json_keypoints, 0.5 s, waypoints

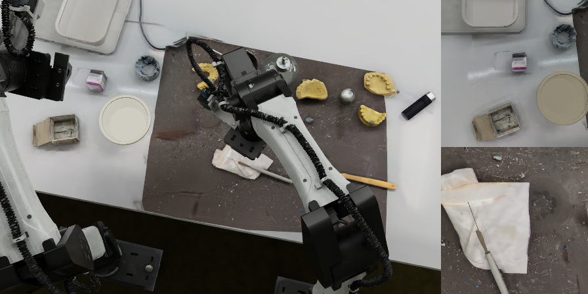R 273 -10 96, -2 -1 -100, 93 -37 -1, 29. L 261 339 310, 47 -1 -88, -2 -100 0, 94. Camera 4 -10 1101, 23 5 -97, 22 -98 0
{"right": {"points": [274.9, -8.9, 215.7, 250.0, -1.4, 96.0, 295.8, -19.5, 95.5]}, "left": {"points": [204.4, 339.7, 415.4, 260.1, 281.9, 309.6, 262.1, 395.9, 309.7]}}

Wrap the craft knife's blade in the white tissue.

{"right": {"points": [279.5, -8.1, 136.7, 254.9, -0.2, 16.8, 302.2, -18.4, 16.6]}, "left": {"points": [204.4, 339.8, 415.4, 260.0, 281.7, 309.6, 262.1, 395.7, 309.6]}}
